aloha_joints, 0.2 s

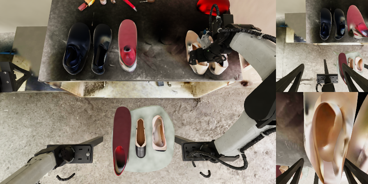R joints -2 123 95 -55 -1 -10, 435 -323 46, 12 2 -99, 13 -99 -1, 93. L joints 12 76 97 -84 5 12, 267 351 314, 46 0 -89, -1 -100 -1, 94. Camera 135 2 638, 23 -1 -97, -2 -100 1
[0.210, 1.321, 1.690, -1.474, 0.095, 0.203, 1.00, -0.042, 2.149, 1.654, -0.961, -0.025, -0.166, 0.99]

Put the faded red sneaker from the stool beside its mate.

[0.210, 1.321, 1.690, -1.474, 0.095, 0.203, 1.00, 0.037, 2.065, 1.769, -1.283, 0.051, -0.097, 1.00]
